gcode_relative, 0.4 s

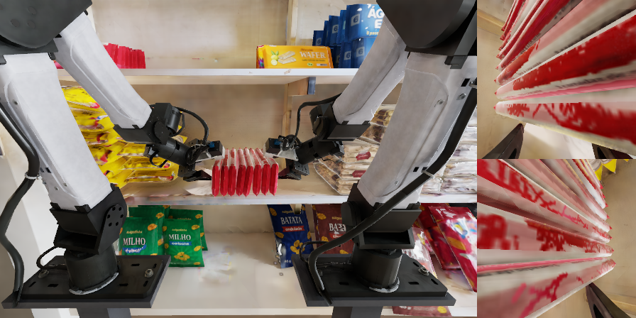R 313 -125 100, 56 63 -54, 69 0 72, 65. L 313 77 98, 55 -63 -55, -69 2 -72, 65. Camera -266 -9 298, 96 0 -29, 0 -100 -1

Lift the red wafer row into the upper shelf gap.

T1 G91 G1 X-34.0 Y6.9 Z25.8 A0.3 B2.7 C0.6 S64.3
T2 G91 G1 X-33.5 Y8.7 Z23.8 A0.1 B2.7 C0.1 S64.5
